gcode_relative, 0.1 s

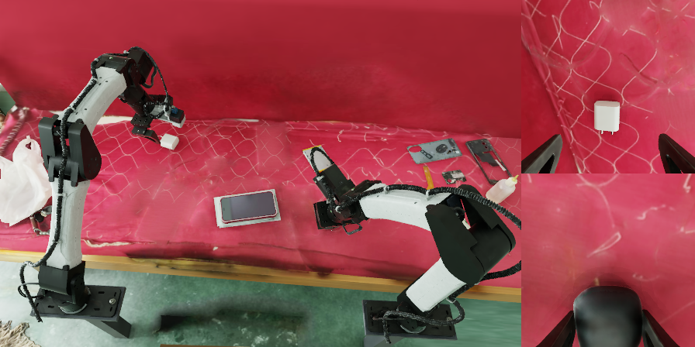R 257 -223 21, 34 8 -94, 22 -98 0, 60. L 477 262 104, 6 -32 -95, -94 29 -16, 90. Camera -225 -58 935, 56 3 -83, 5 -100 0

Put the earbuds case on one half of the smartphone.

T1 G91 G1 X1.6 Y2.8 Z29.9 A0.1 B0.0 C0.8 S46.6
T2 G91 G1 X0.1 Y0.0 Z0.8 A-0.1 B-0.2 C0.2 S89.5
